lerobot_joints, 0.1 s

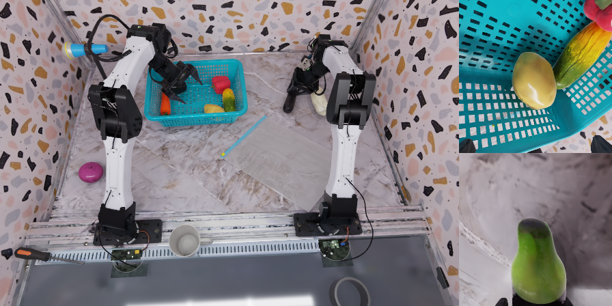R joints -4 142 124 -65 -23 9, 510 -274 30, 13 39 -91, -15 -90 -41, 32. L joints -14 137 135 -86 34 -47, 436 109 132, -9 -56 -82, 58 -70 42, 83. Camera -187 8 842, 47 -2 -88, -4 -100 0
{"right_j1.pos": -4.2, "right_j2.pos": 142.3, "right_j3.pos": 123.8, "right_j4.pos": -65.2, "right_j5.pos": -23.5, "right_j6.pos": 8.6, "right_grip.pos": 36, "left_j1.pos": -13.7, "left_j2.pos": 137.0, "left_j3.pos": 135.4, "left_j4.pos": -85.8, "left_j5.pos": 33.9, "left_j6.pos": -47.2, "left_grip.pos": 93}

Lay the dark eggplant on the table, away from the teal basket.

{"right_j1.pos": -4.2, "right_j2.pos": 141.9, "right_j3.pos": 123.8, "right_j4.pos": -65.6, "right_j5.pos": -24.2, "right_j6.pos": 8.3, "right_grip.pos": 24, "left_j1.pos": -13.7, "left_j2.pos": 137.0, "left_j3.pos": 135.4, "left_j4.pos": -85.8, "left_j5.pos": 33.9, "left_j6.pos": -47.2, "left_grip.pos": 92}
